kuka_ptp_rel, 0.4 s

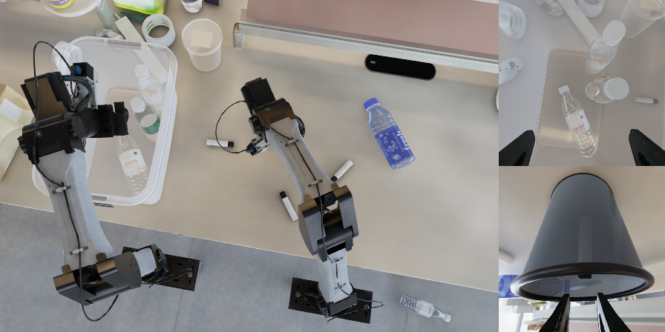R joints 33 124 106 -64 31 -102, 423 -58 106, 38 -37 -85, 73 68 3, 27. L joints 29 83 90 -69 12 14, 313 364 265, 51 4 -86, 19 -98 6, 92. Camera 60 -4 1064, 24 4 -97, 17 -98 0

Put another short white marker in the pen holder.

R: PTP_REL {A1 0.01, A2 -3.12, A3 2.21, A4 -2.34, A5 -11.42, A6 8.15}
R: GRIP(27.4)
L: GRIP(92.2)
